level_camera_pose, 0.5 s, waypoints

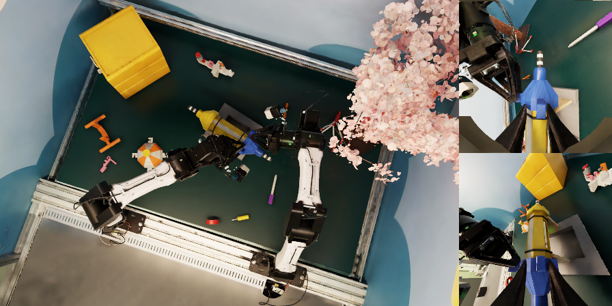R 88 1240 224, -92 35 19, 39 69 60, 32. L 35 1242 180, 76 60 26, -37 72 -59, 32. Camera 1404, 0 99 13, 100 0 0
R522810306408535519539569560032 L509810295576560526463572441032

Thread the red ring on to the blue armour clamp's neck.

R522811306408535519539570560033 L509811294576560524462571441033
